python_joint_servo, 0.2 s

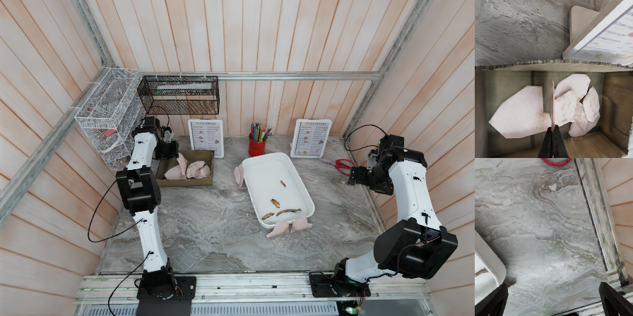R joints -21 87 85 -73 0 0, 294 -415 199, 24 -9 -97, -36 -93 0, 94. L joints 10 133 125 -65 19 3, 520 338 114, 32 -27 -91, 1 -96 29, 3. Camera -110 52 879, 63 0 -78, -1 -100 -1
right.servo_j([-0.360, 1.513, 1.483, -1.280, 0.007, 0.005])
right.gripper.move(0.094)
left.servo_j([0.177, 2.313, 2.176, -1.135, 0.338, 0.048])
left.gripper.move(0.003)

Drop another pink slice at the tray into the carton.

left.servo_j([0.179, 2.290, 2.171, -1.119, 0.367, 0.060])
left.gripper.move(0.000)
